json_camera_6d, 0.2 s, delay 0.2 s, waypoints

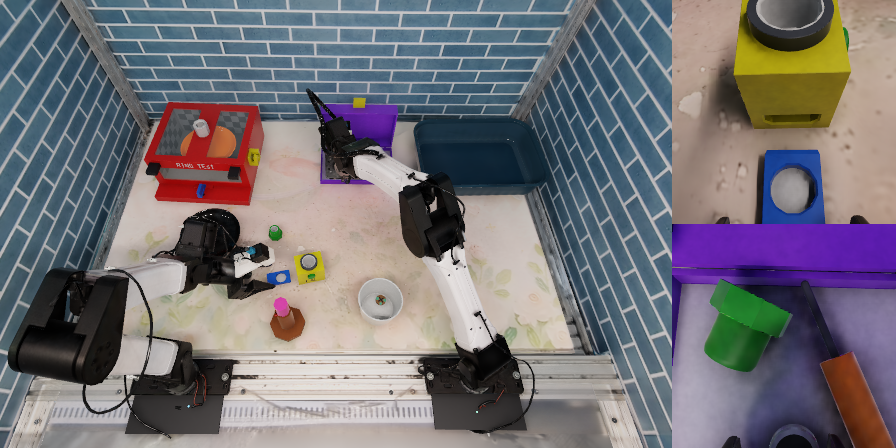R 21 -158 1033, -3 -6 100, 100 -3 3, 37. L -160 121 857, 76 16 62, 21 85 -48, 53. Camera 833, 1 -51 -86
{"right": {"position": [0.021, -0.158, 1.033], "rotation": [-0.024, -0.998, -0.063, 0.999, -0.026, 0.031], "gripper": 0.037}, "left": {"position": [-0.160, 0.121, 0.857], "rotation": [0.610, -0.498, -0.617, 0.210, 0.852, -0.480], "gripper": 0.053}}

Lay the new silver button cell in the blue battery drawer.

{"right": {"position": [0.021, -0.152, 1.041], "rotation": [-0.026, -0.998, -0.051, 0.999, -0.027, 0.026], "gripper": 0.037}, "left": {"position": [-0.176, 0.119, 0.844], "rotation": [0.610, -0.510, -0.607, 0.206, 0.841, -0.500], "gripper": 0.054}}
